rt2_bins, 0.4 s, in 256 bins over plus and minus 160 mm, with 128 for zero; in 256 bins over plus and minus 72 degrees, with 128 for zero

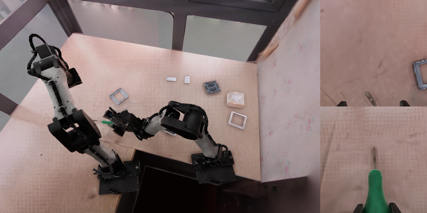R 228 264 55, 38 81 -44, 90 -43 -2, 25. L 364 397 242, 40 19 -90, 42 -91 0, 50. Camera -142 23 865, 48 -3 -88, -10 -99 -2

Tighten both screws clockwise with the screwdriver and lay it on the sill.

0 129 128 130 129 128 128 255 128 128 128 128 128 128 121
